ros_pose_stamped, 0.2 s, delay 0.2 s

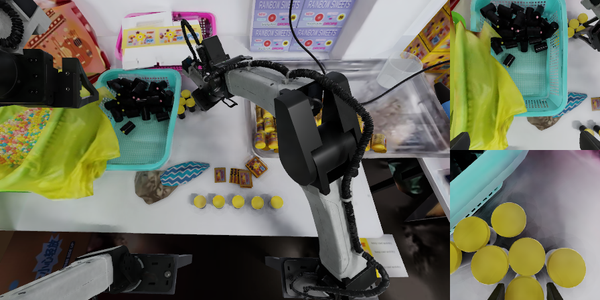R 492 92 44, 37 43 -82, 75 -66 -1, 37. L 281 278 304, 47 0 -88, 0 -100 0, 94. Camera 57 0 554, 44 2 -90, 2 -100 -2
right_pose: {position: {x: 0.4921, y: 0.0923, z: 0.0440}, orientation: {x: -0.870, y: -0.391, z: -0.272, w: 0.127}}
right_gripper: {position: 0.0370}
left_pose: {position: {x: 0.2807, y: 0.2781, z: 0.3043}, orientation: {x: 0.971, y: -0.001, z: 0.240, w: 0.002}}
left_gripper: {position: 0.0940}

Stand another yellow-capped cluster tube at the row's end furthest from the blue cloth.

right_pose: {position: {x: 0.4896, y: 0.0916, z: 0.0411}, orientation: {x: -0.876, y: -0.385, z: -0.265, w: 0.122}}
right_gripper: {position: 0.0369}
left_pose: {position: {x: 0.2807, y: 0.2780, z: 0.3046}, orientation: {x: 0.971, y: -0.001, z: 0.241, w: 0.002}}
